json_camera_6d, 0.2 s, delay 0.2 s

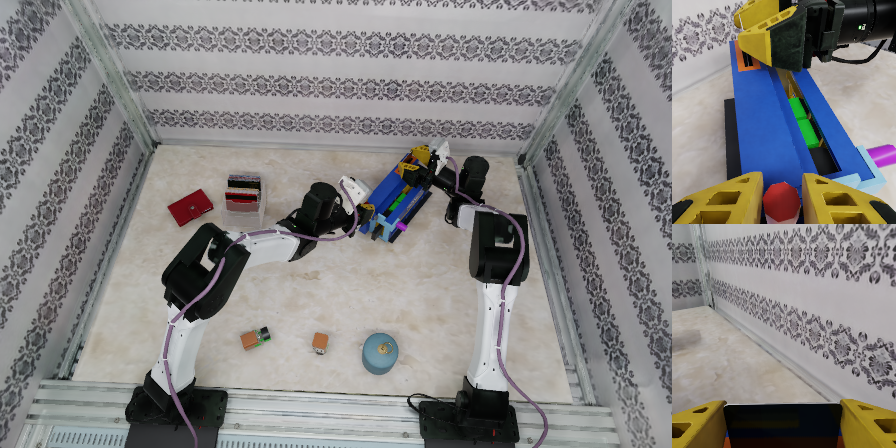R 191 -171 1082, -79 -52 31, 61 -67 43, 53. L 75 -47 1011, 74 -30 60, 61 67 -42, 17. Camera 954, 1 -53 -85
{"right": {"position": [0.191, -0.171, 1.082], "rotation": [0.011, -0.531, -0.847, 0.607, -0.670, 0.428], "gripper": 0.053}, "left": {"position": [0.075, -0.047, 1.011], "rotation": [0.279, -0.683, -0.675, 0.613, 0.668, -0.422], "gripper": 0.017}}

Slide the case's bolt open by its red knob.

{"right": {"position": [0.191, -0.165, 1.091], "rotation": [0.014, -0.569, -0.822, 0.605, -0.650, 0.460], "gripper": 0.050}, "left": {"position": [0.062, -0.055, 1.015], "rotation": [0.282, -0.681, -0.675, 0.621, 0.666, -0.413], "gripper": 0.012}}
